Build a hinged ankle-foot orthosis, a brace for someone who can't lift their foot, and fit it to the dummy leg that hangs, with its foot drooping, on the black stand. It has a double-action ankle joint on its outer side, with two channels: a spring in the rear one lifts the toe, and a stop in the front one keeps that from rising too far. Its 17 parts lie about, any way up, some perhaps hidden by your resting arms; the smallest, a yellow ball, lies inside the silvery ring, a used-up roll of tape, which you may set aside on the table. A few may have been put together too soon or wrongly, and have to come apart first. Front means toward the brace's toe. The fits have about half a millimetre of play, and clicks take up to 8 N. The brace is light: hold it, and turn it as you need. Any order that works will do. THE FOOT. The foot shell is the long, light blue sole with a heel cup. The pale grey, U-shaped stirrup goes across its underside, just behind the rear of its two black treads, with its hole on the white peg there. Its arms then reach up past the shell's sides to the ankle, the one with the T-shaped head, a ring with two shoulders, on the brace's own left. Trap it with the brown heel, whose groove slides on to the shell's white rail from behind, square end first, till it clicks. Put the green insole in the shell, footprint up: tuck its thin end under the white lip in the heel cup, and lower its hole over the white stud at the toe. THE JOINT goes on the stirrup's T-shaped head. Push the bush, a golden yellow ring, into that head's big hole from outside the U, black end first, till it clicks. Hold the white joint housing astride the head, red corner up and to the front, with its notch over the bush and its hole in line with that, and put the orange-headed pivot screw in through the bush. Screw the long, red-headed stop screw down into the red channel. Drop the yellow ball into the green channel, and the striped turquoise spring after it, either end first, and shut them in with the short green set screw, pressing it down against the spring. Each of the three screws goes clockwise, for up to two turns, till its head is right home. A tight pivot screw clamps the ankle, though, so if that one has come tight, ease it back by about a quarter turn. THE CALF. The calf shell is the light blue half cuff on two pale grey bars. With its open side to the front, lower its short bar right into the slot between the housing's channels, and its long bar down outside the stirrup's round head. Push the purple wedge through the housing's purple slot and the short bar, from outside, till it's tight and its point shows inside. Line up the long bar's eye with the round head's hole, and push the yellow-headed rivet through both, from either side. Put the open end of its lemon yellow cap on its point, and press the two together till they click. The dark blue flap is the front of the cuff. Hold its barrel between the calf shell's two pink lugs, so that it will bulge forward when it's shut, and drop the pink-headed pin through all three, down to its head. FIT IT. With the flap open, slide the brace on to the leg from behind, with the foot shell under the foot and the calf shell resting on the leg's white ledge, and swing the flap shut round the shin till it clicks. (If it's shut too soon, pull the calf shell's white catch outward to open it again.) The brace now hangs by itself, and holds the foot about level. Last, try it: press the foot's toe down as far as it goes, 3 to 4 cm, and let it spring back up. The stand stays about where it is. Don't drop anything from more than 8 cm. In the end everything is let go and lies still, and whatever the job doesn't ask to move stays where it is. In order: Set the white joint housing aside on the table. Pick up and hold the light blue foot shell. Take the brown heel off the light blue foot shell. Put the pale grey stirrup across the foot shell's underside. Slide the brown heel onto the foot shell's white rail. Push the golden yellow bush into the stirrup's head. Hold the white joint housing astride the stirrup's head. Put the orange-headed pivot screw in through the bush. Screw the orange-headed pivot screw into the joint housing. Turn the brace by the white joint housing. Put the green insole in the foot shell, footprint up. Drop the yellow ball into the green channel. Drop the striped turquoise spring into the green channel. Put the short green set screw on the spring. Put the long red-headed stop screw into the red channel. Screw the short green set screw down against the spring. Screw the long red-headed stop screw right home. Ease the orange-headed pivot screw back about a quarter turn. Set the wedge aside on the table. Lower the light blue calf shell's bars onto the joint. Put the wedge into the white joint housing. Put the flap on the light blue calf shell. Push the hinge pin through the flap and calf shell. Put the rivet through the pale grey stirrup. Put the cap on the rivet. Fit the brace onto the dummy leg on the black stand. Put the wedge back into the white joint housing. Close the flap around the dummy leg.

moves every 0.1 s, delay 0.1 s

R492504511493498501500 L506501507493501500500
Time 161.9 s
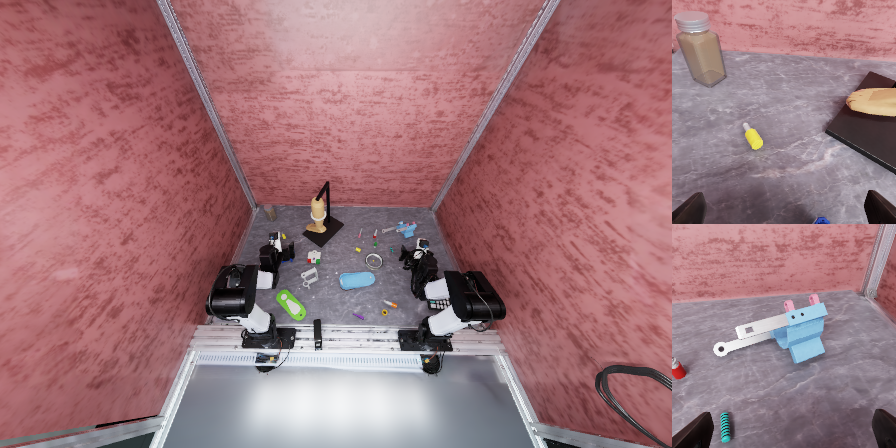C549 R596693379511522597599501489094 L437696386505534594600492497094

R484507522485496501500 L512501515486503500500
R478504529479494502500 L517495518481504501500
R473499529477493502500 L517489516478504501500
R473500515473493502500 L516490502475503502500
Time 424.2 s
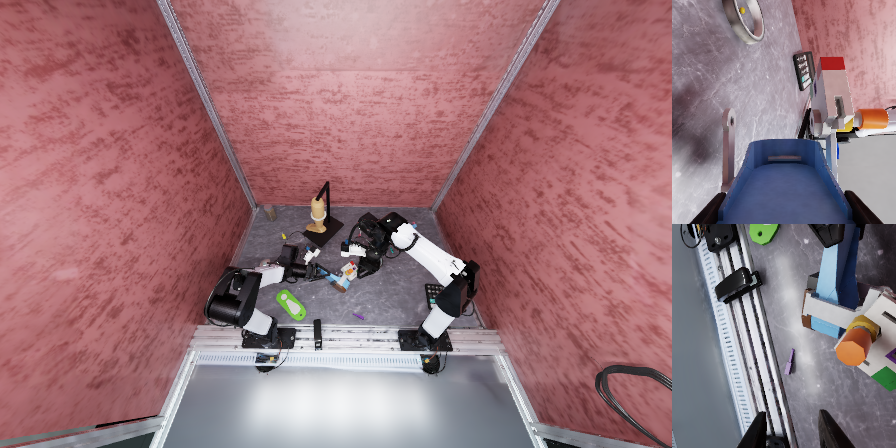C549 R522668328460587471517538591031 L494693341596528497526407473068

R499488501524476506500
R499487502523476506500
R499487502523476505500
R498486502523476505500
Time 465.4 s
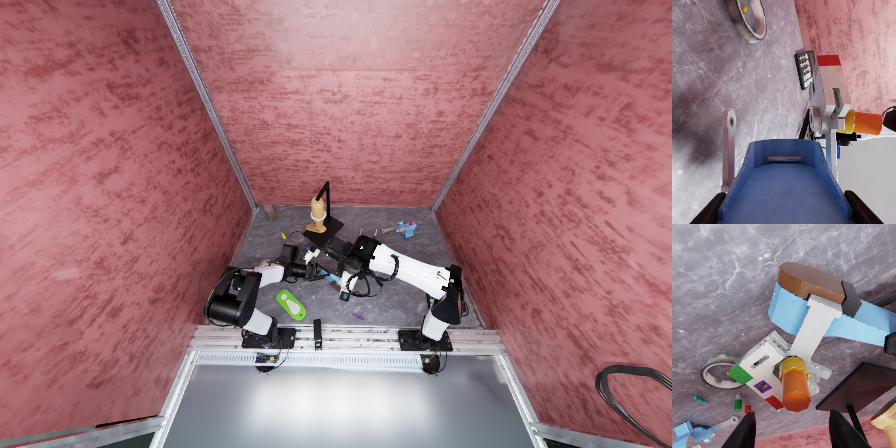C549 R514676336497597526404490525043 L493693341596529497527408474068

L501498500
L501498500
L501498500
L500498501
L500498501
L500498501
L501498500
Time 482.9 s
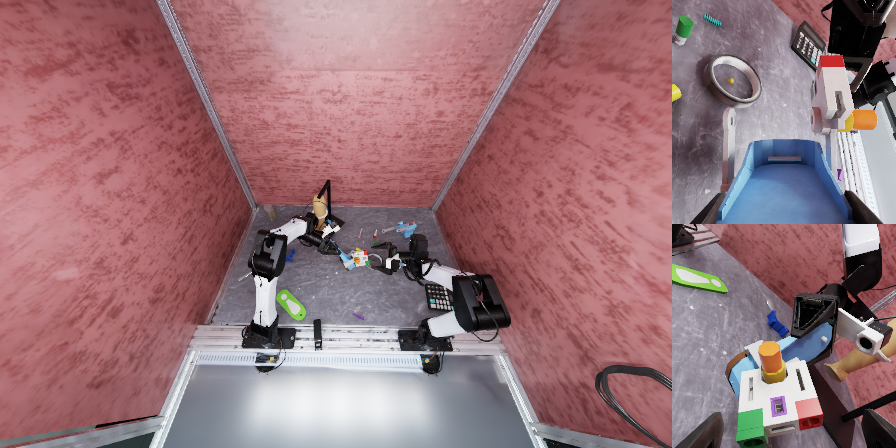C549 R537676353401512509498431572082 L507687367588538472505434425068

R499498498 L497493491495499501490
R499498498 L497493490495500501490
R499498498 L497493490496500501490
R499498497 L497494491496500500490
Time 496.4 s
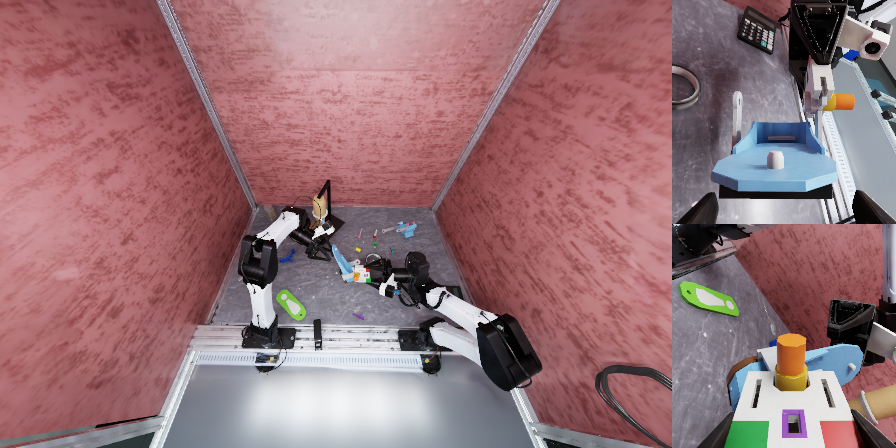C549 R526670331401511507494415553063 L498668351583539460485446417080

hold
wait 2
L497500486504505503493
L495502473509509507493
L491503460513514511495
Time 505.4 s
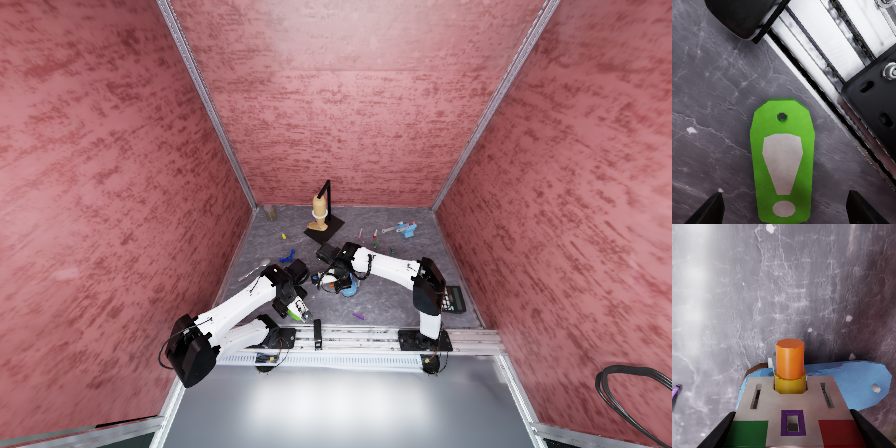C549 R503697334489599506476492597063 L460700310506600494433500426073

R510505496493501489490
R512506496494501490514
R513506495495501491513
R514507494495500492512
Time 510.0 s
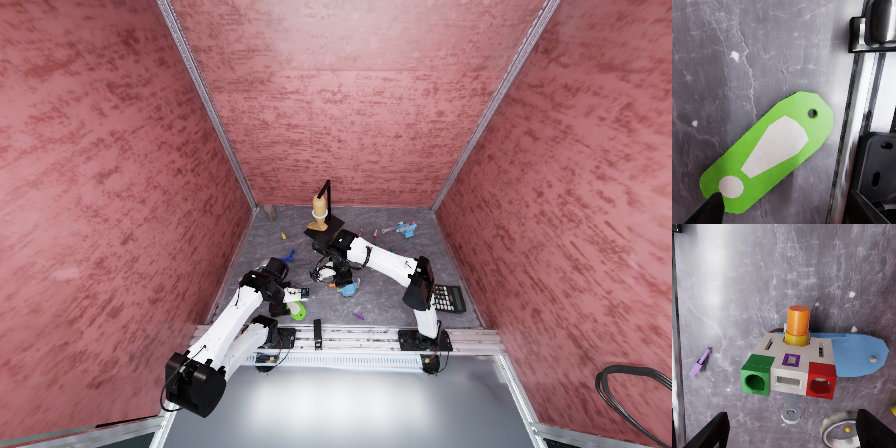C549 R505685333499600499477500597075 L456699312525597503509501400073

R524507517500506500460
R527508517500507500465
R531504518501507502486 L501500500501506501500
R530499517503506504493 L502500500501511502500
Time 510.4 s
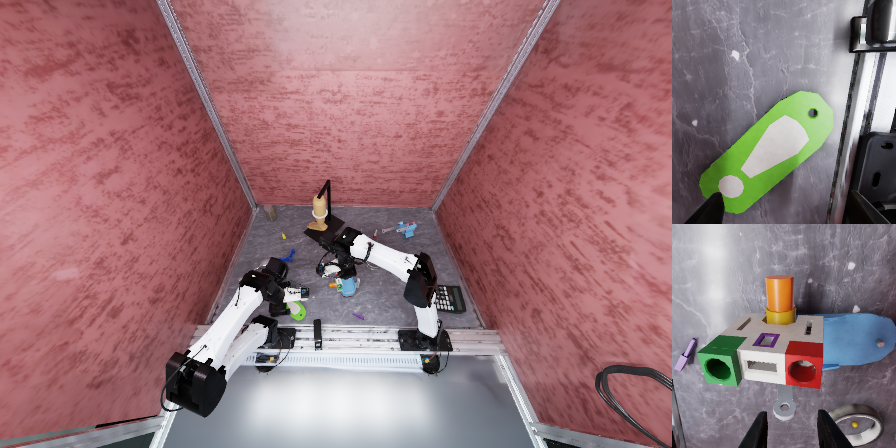C549 R513690340501600497485503599023 L455699312525597503509501400073

R533499519503507504500 L503500499502516503500
R523498514502505503500 L503500500502514502500
R524500515502505503500 L502498501503515503500
R527503515502505502500 L502498501504516504500
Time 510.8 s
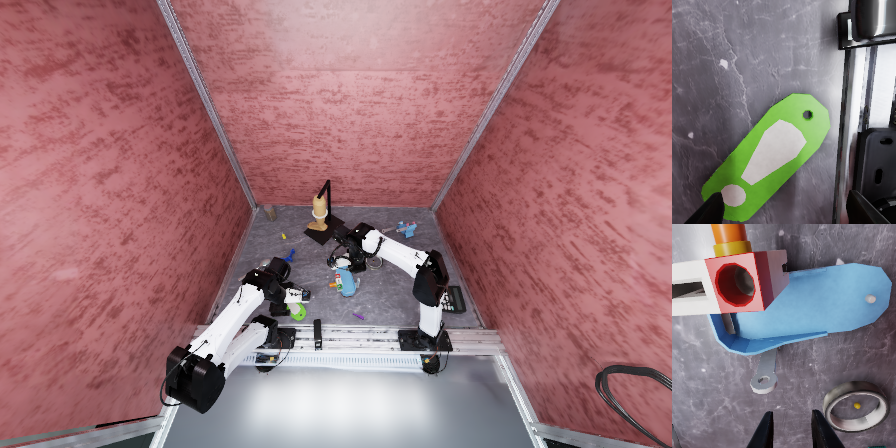C549 R522691346500600499493501600023 L457700312525597500497501400073

R534505516501506502500 L502498501504518505500
R526500513502505502500 L500497503504514504500
R524500513502505502500 L499497504504514505500
R525502514502505502500 L500496505505516505500
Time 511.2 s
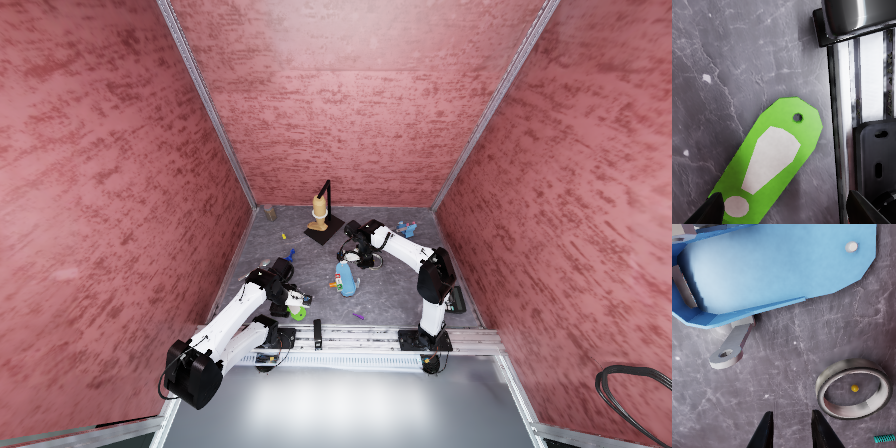C549 R532694352500600499501501600023 L458701311522597496484500401073

R533505516502506502500 L501495505505518505500
R527502512501505502500 L500494506506514504500
R525501512502505502500 L500494506506514504500
R525501514502505502500 L500495506506516505500
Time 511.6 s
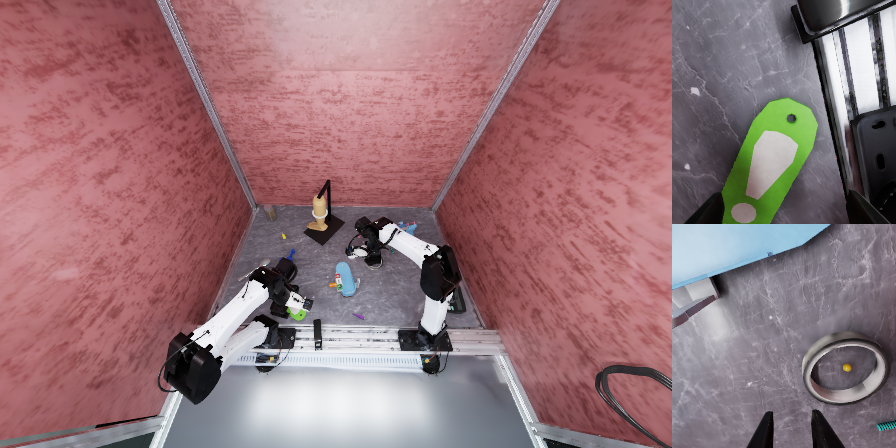C549 R542697358500600498509502600023 L458701310519598494470500405073

R531504516502506502500 L501495505505519506500
R526503511501505502500 L500495506505514505500
R525504511501505502500 L500495506505514505500
R524505511501504502500 L500494506505515504500
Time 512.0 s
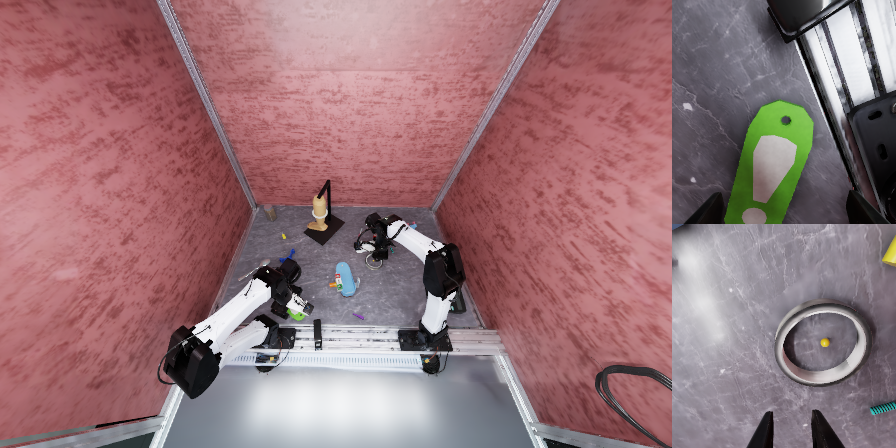C549 R551698364499600500517500598023 L459702309515599492457499410073

R525506512500505501500 L501494506505516504500
R524507511500505501500 L501494506505515504500
R518508508499503501500 L500495505505514504500
R513509506499502501500 L500495505505513504500
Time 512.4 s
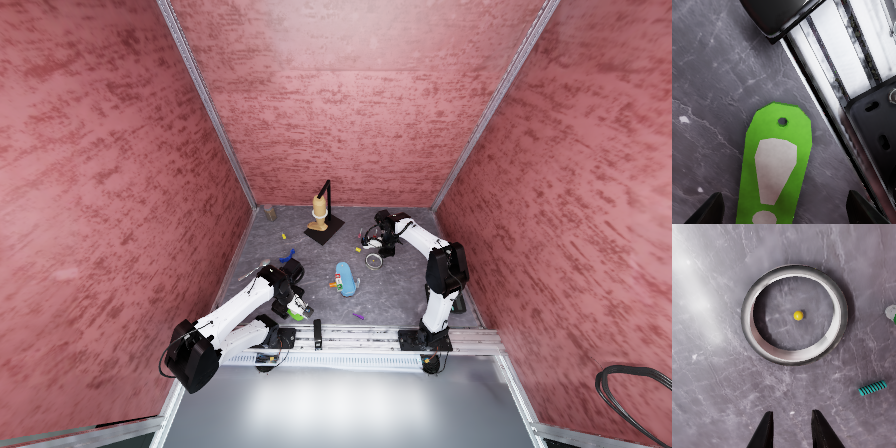C549 R559699368498600502524499597023 L460702309512599491445499416073

R511509504 L500494506505511504500
R508507503499502501500 L500494506505510504500
R506506502 L500494506504509503500
R505506501 L499494506504508503500
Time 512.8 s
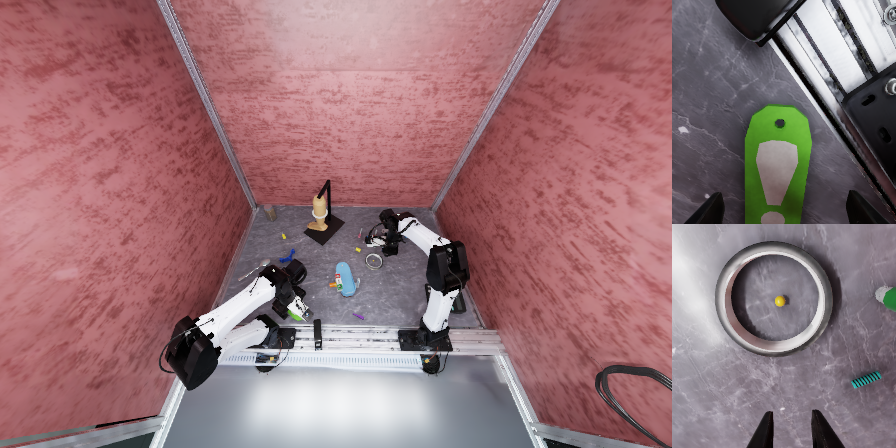C549 R563701371498600501526499597023 L460702309510599491439499421073

R505506502498501501500 L499494506504507503500
R506505502 L500494505504508503500
R504504502499502501500 L500494505504507503500
R501501502 L499494505504505502500
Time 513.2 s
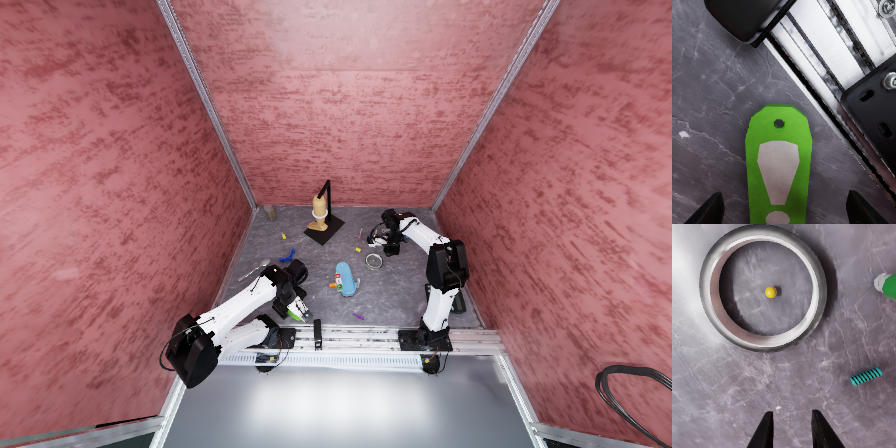C549 R566702372499600500528500596023 L460702309508599491435499424073

R498500501 L499494506504504502500
R497500500 L499494506504503502500
R497500500 L499494506504503502500
R497500500 L499495504503502502500
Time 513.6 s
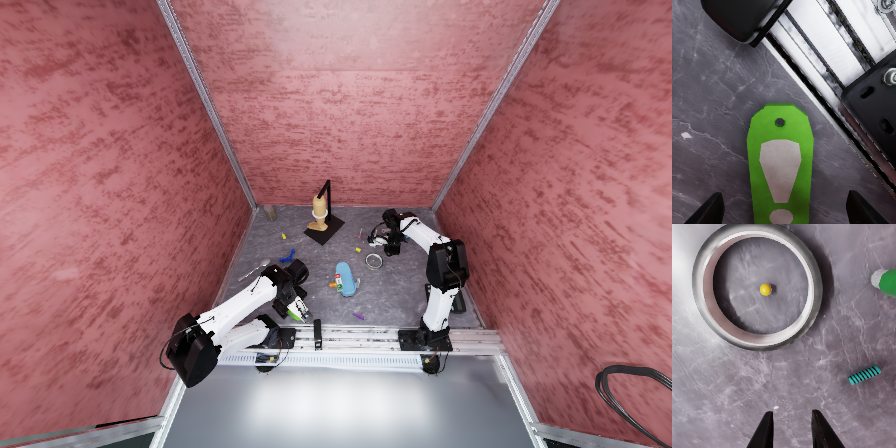C549 R566702372499600501528500596023 L460701310507599493433500426073

R498500499 L498497502
R498500499 L498499500
R498500499 L498500499
L499500498
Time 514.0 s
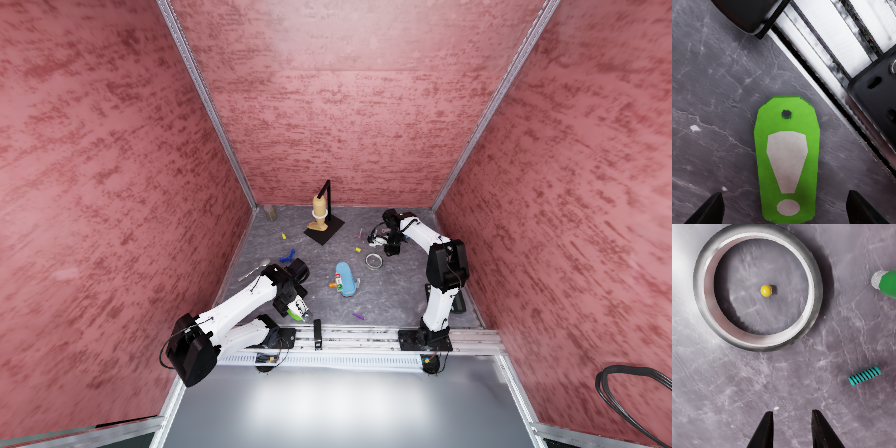C549 R566702372498600500528500596023 L460701311506600495432501427073

L499500498
hold
hold
hold
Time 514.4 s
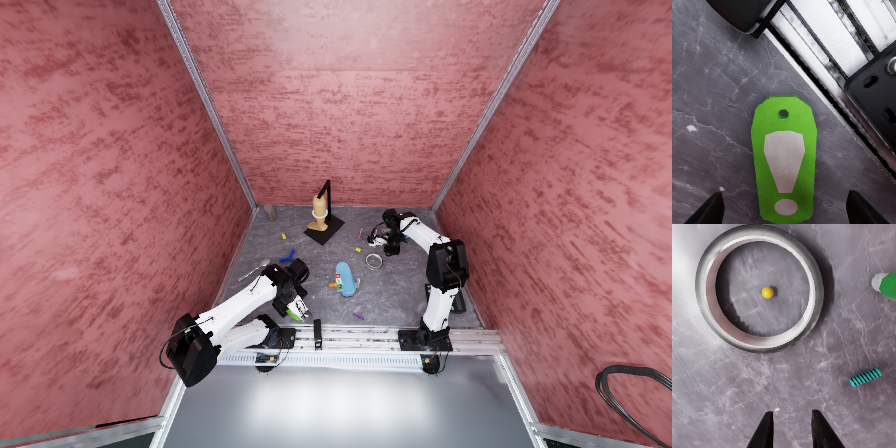C549 R566702372497600500528500596023 L460701310506600495432500427073

hold
L502513499
L503524499
L503525499
L503527500
L505525502501497498500
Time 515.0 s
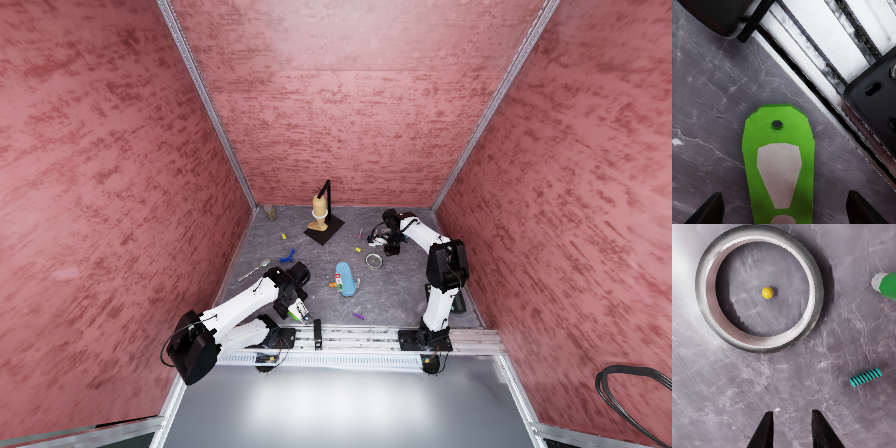C549 R566702372497600500528500596023 L460706309505600494431499428073

L505526501501497499500
L505524501501497499500
L505518502
L503516502501497498500
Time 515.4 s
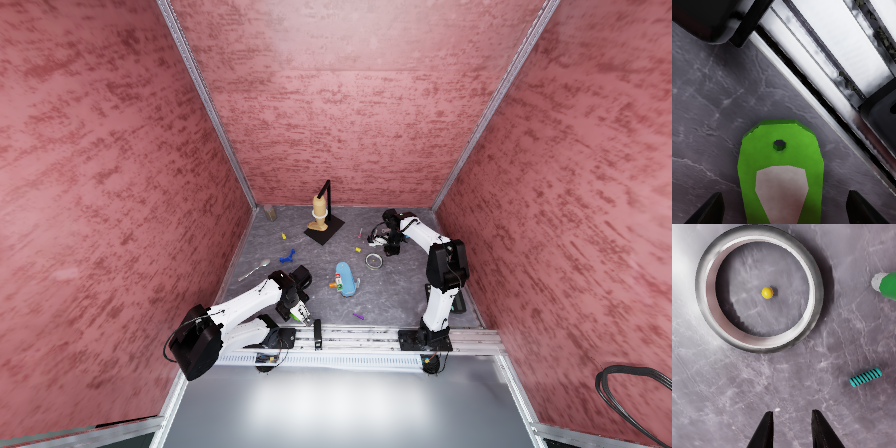C549 R566702372497600500528500596023 L461712309505600494431499427073

L502515501
L501516499
L501516499
L501516499
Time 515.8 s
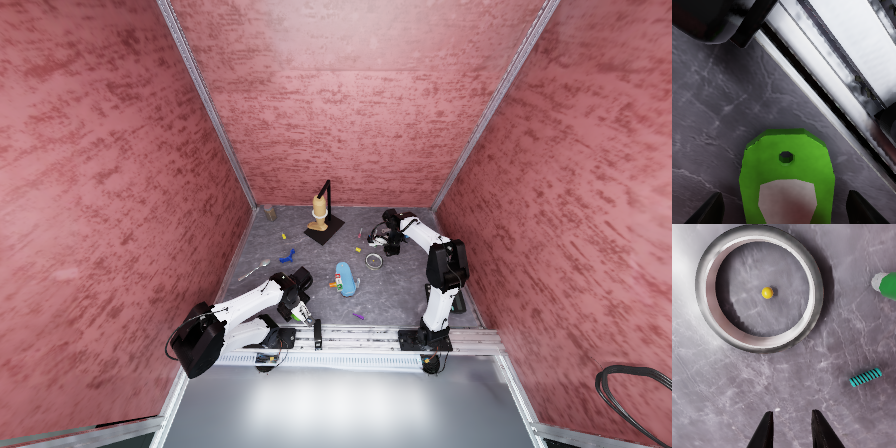C549 R566702372497600500528500596023 L461715310506600495432500427073

L501513499
L501510499
L501508498
L500507497
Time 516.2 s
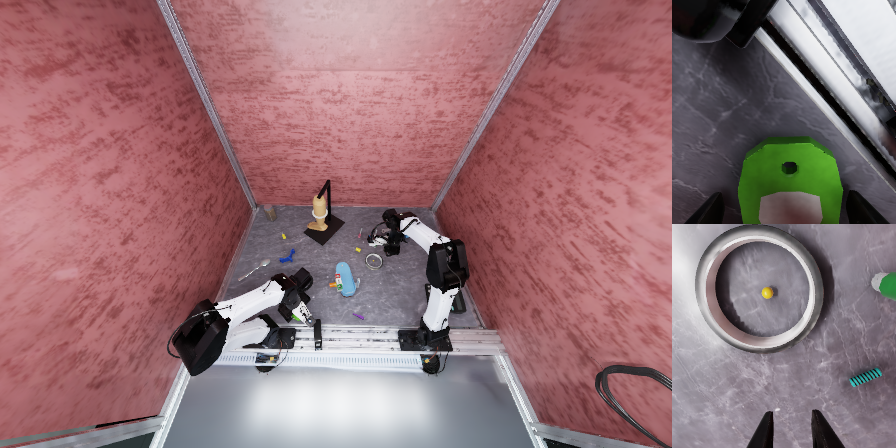C549 R566702372497600500528500596023 L462716310506600496432501427073

L499507496
L499507496
L500505497
L501503499
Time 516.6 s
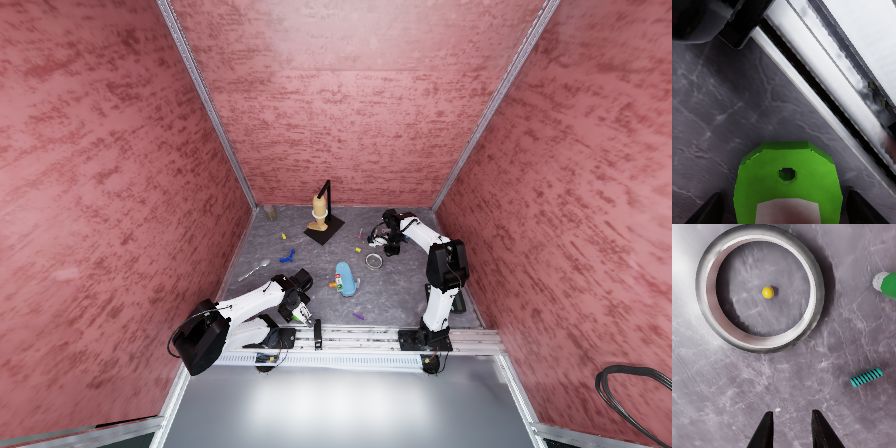C549 R566703372498600500528501596023 L461718310506600495433500426073

hold
hold
hold
hold
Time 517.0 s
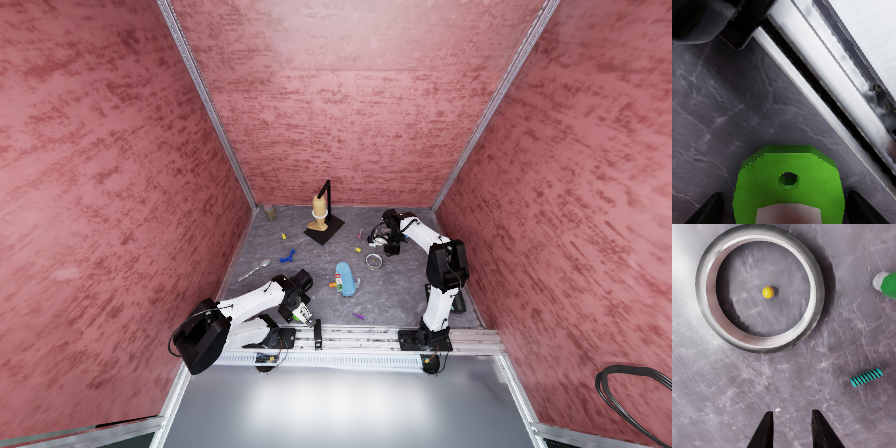C549 R566703372498600500528501596023 L462718310506600495433501426073

L500500499499500500460
L500500499499500500460
L500500499500500500460
L500500499500500500460
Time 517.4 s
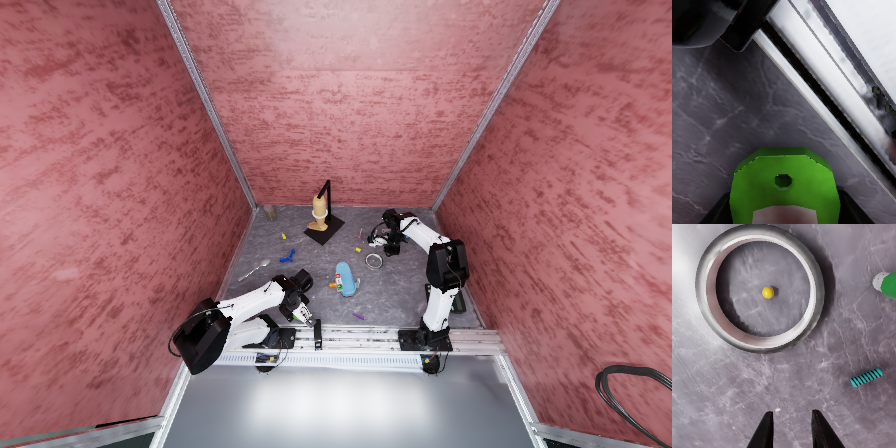C549 R566703372497600500528501596023 L462718310506600495433501426060

L500500499500500500460
hold
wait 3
L501486502500498501490
L502473504500497501490
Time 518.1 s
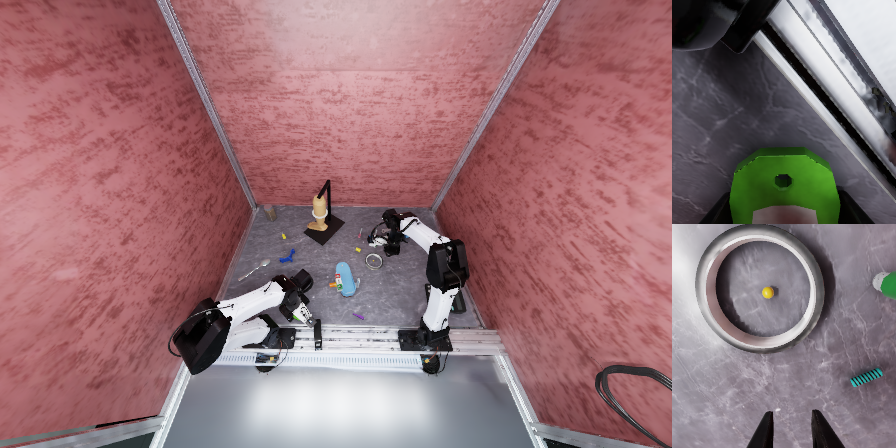C549 R566703372497600500528501596023 L462718309506600495433500426060

L509463514501489501490
L516459524503482501490
L512470520502484502490
L510474520501481504490
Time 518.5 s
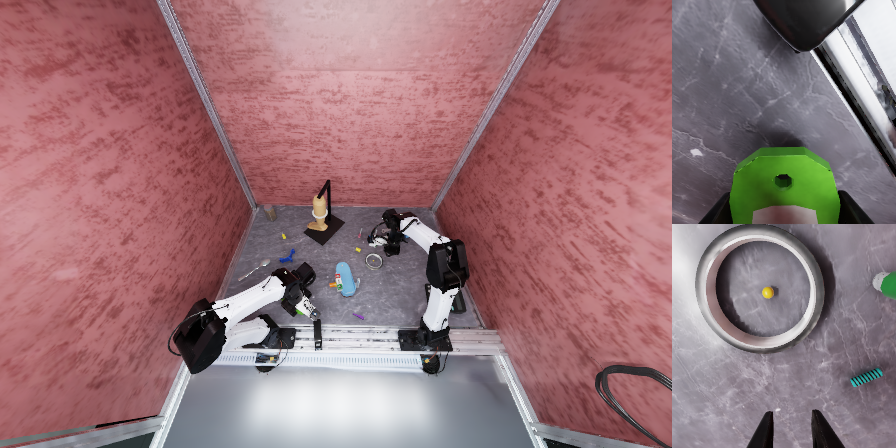C549 R566703372497600500528501596023 L467707315508600497442502418060

L510473522501478505490
L508476521502482504490
L511474525504479504490
L511473525504477504490
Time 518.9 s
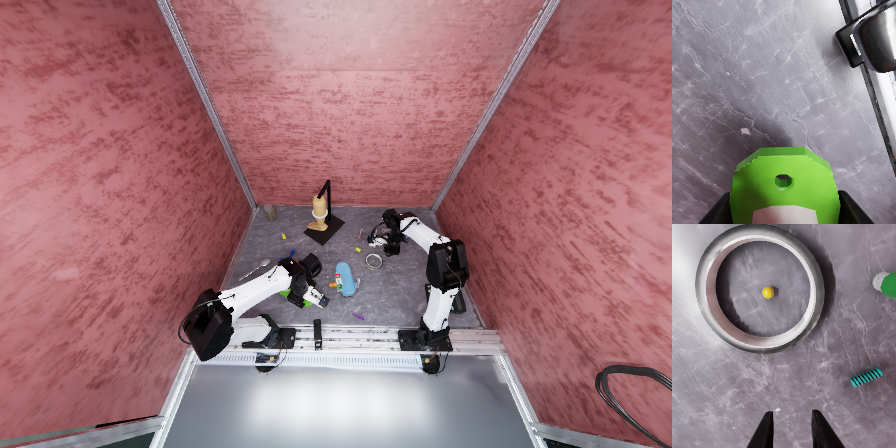C549 R566703372497600500528501596023 L471701319507600497458501409060

L508477522504481504490
L510475525505479503490
L510474526504477504490
L515469531505473504490
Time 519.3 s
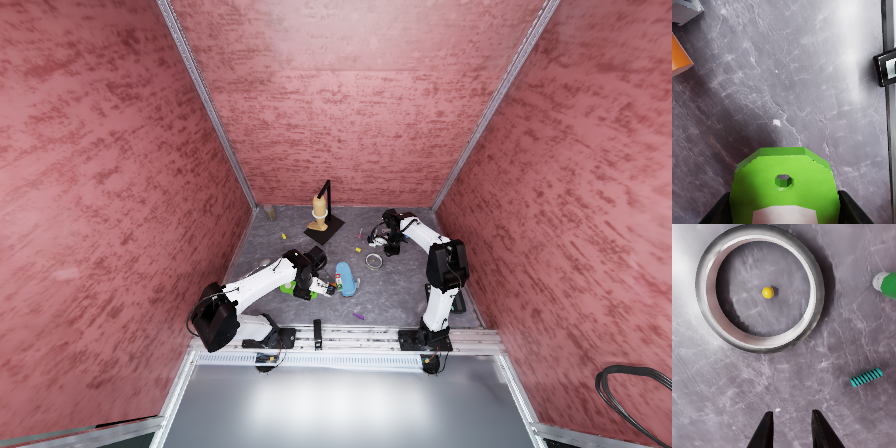C549 R566703372497600500528501596023 L476695325506600499477501403060

L518468534506471503490
L516469531506470503490
L515471530506470503490
L514472529506470503490
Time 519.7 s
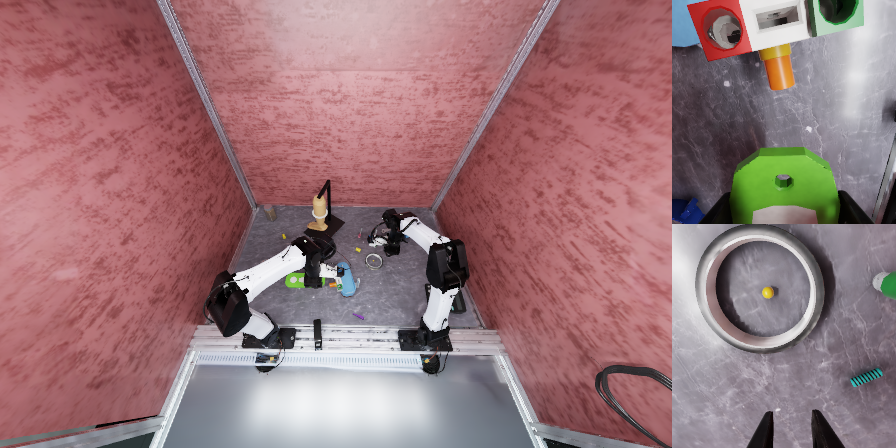C549 R566703372497600500528501596023 L484686334505600504504504400060

L514473529506469503490
L514474529506469502490
L514475528507469502490
L514479527507469501490
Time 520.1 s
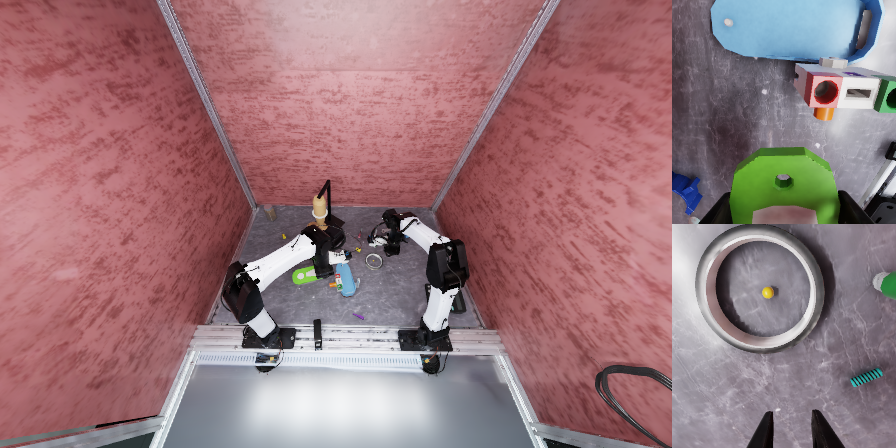C549 R566703372497600500528501596023 L491680342504600508532506406060

L514482527507469501490
L514487528507469501490
L515490529508469500490
L515492528508469500490
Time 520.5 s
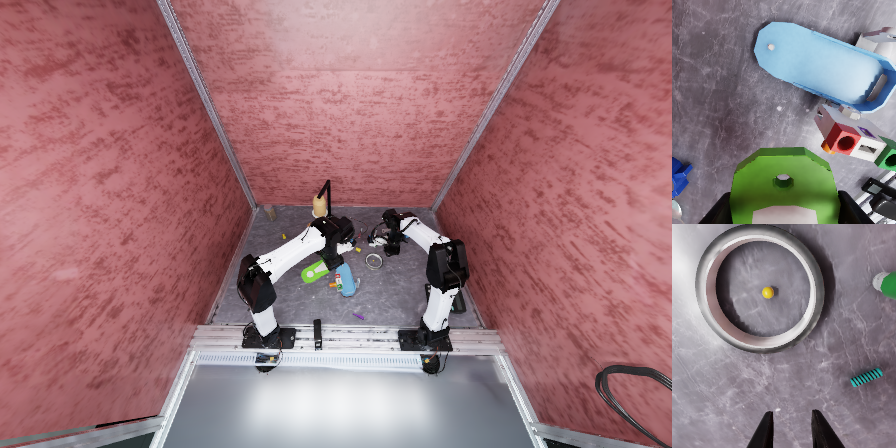C549 R566703372497600500528501596023 L498677348502599512558508419060

L515493528509469499490
L516493529509469499490
L516494529509469498490
L516495529510469498490
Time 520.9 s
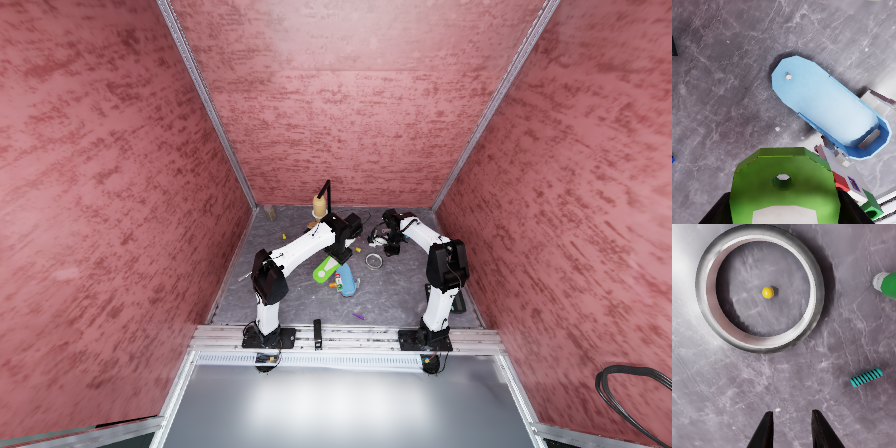C549 R566703372497600500528501596023 L505677354501599515579509439060

L515496528510469498490
L515496527510469498490
L515497527510469497490
R509494496502505502500 L514498526510469497490
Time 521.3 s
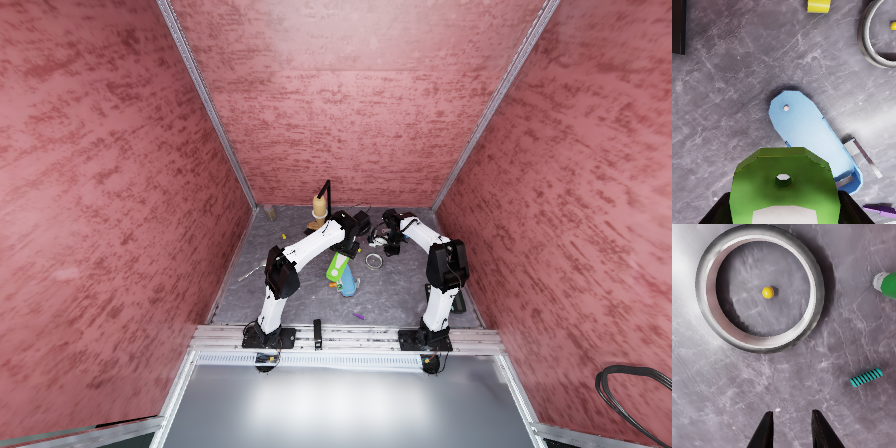C549 R566703372497600500528501596023 L512678360500598520593507464060

R519487492503511504500 L514499526510470496490
R525482489504516505500 L513499524510472497490
R524480492505517506500 L510499522510475497490
R518485493504514506500 L507498520509478498490
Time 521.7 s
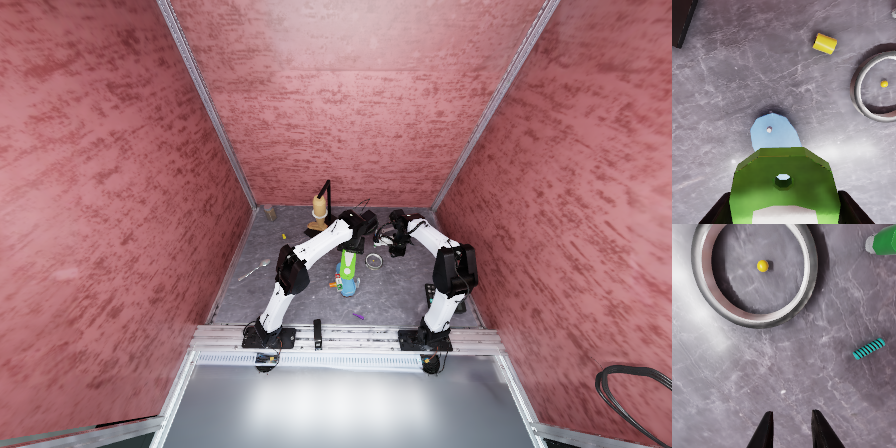C549 R573698369495600505540497592023 L518680364499597524599503490060

R510492495502510505500 L502496517508484499490
R507495496501508504500 L502495517508486499490
R506496497501507504500 L501495516508488500490
R506495497502507504500 L502495516508489500490
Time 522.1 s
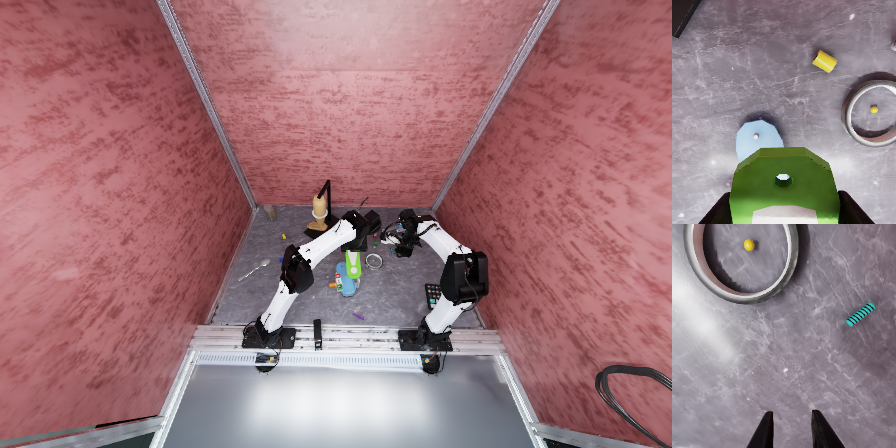C549 R577695366493599507548497588023 L520681366499597525600500504060

R507494498502507504500 L501497515507490501490
R506494499502506504500 L500497514507491501490
R505495499502506504500 L499496514507491501490
R505496498502506503500 L500496514507492501490
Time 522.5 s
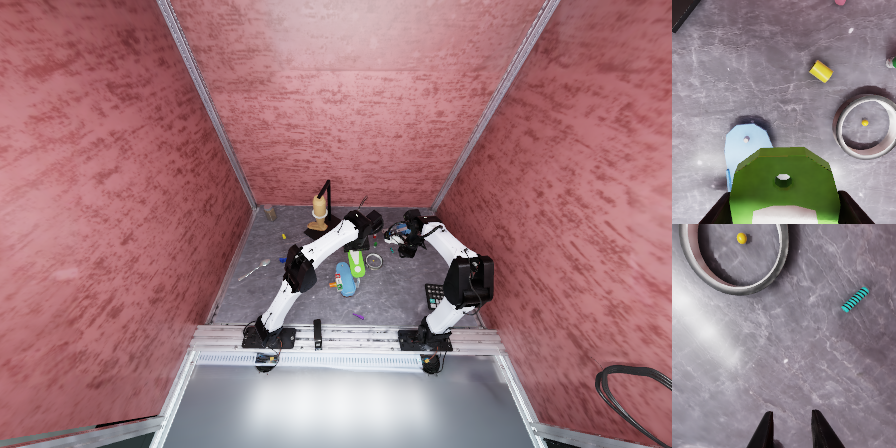C549 R579693365492599510554496584023 L522682367498596526599498512060

R503497499501505503500 L499495514507494502490
R501498501501503503500 L498495512507496502490
R499499502501502502500 L496495511506497503490
R499500502 L495494510506498503490
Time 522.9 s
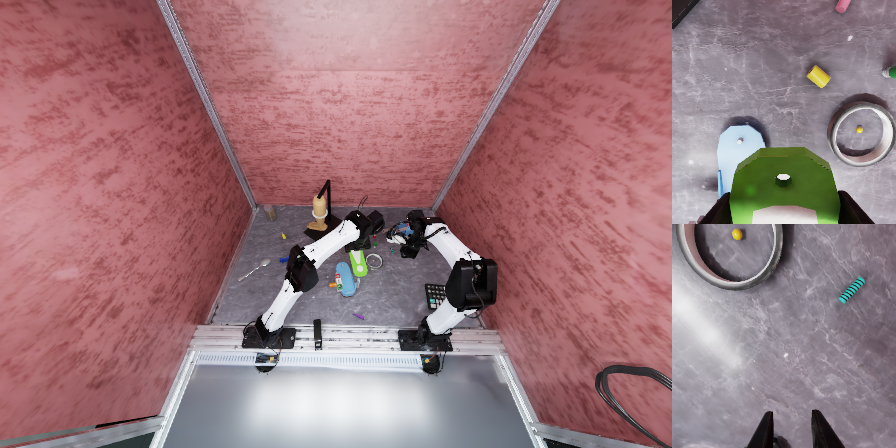C549 R580693365491599511556496583023 L523682368498596527599497517060

R499500502 L495494511506498503490
R499500502 L495494511506499503490
R499499502 L496495510505499503490
L496497507504499502490
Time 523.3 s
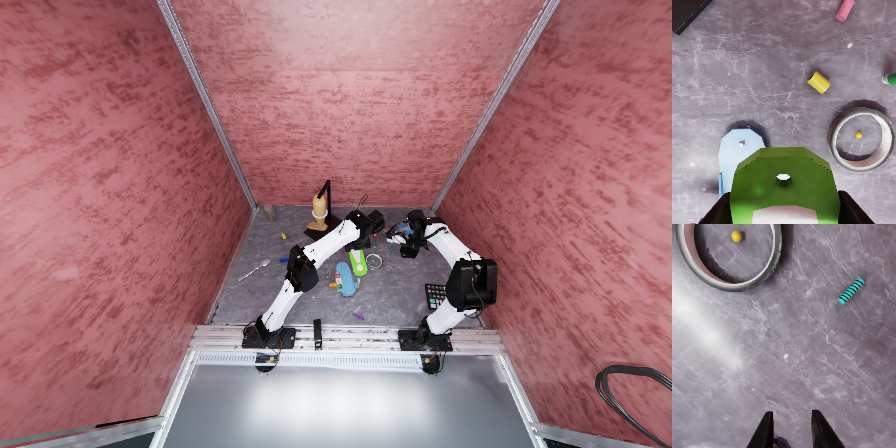C549 R580693365490599511557496582023 L523681370497595530598498518060

L497499504
L498500502
hold
L499501499
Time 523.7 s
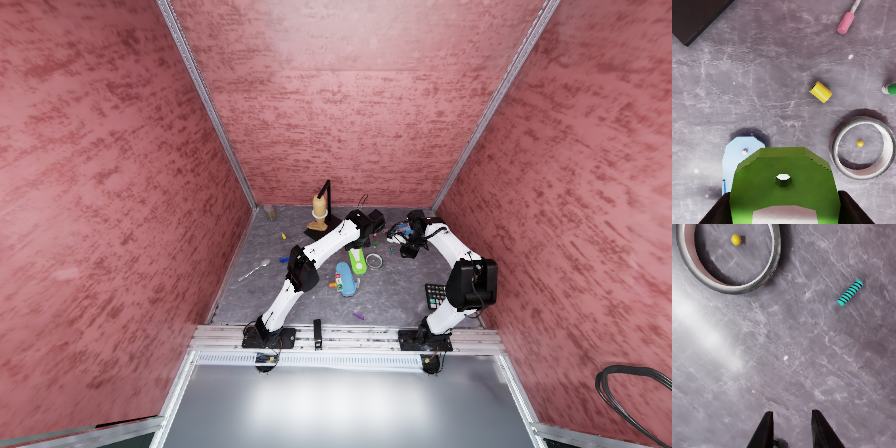C549 R580693365490599511557496582023 L522680371495594533598499518060

L499501499
hold
hold
L501498499
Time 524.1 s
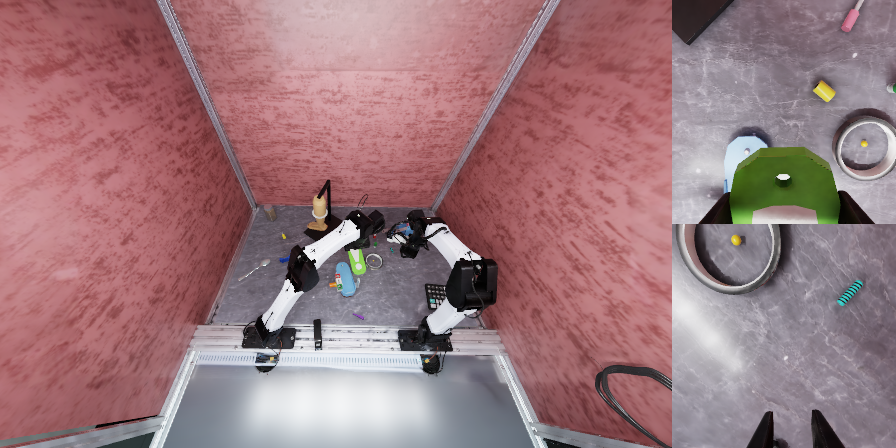C549 R580693365490599511557496582023 L522681370494595532598500518060

L501498500
L501497500
L501496500
L502496500
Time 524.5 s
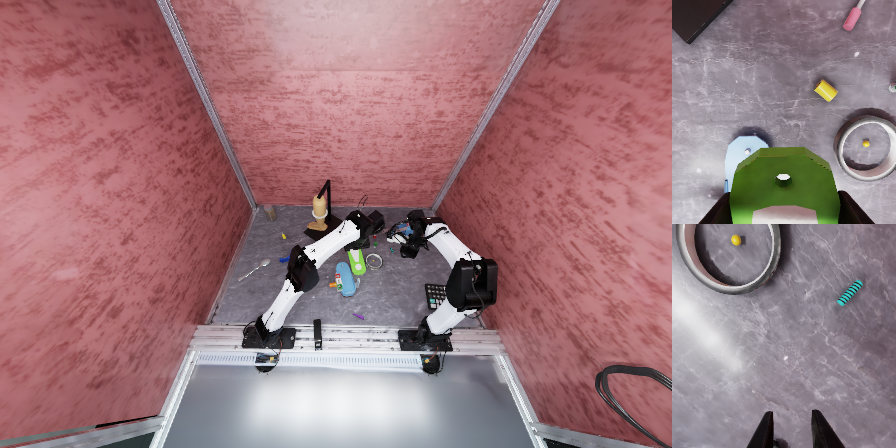C549 R580693365490599511557496582023 L522682370494595532598500518060

L501496500
L501496500
L501496500
L501497500
L501496500
L501497500
L492508504
L483519509
L480523510
L480526517
L483529520501501497490
